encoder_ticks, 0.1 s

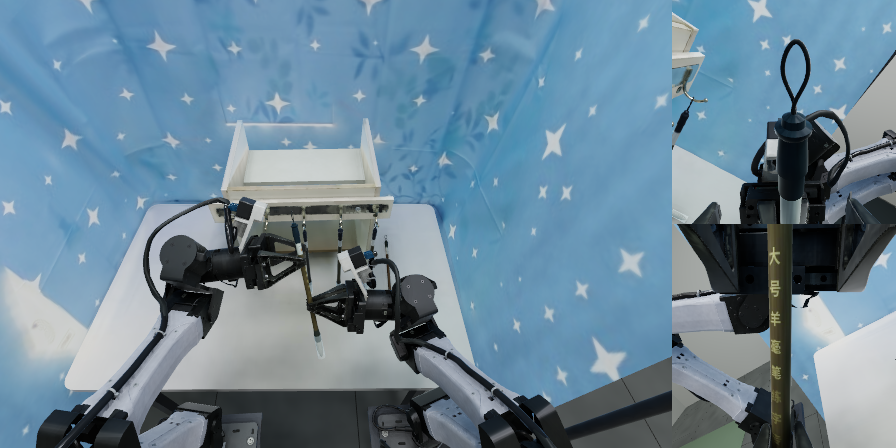R joints 18 58 20 51 -70 45, 175 -4 272, 2 100 8, 84 3 -54, 10. L joints -10 65 41 44 76 -52, 231 20 356, 5 -100 8, -84 0 54, 66. Camera -120 -27 849, 65 -4 -76, -5 -100 1
2257,2710,2274,2631,1257,2565,10,1930,2789,2516,2552,2916,1451,66

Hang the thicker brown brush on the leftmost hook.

2257,2710,2274,2631,1257,2565,0,1925,2780,2519,2540,2914,1456,66
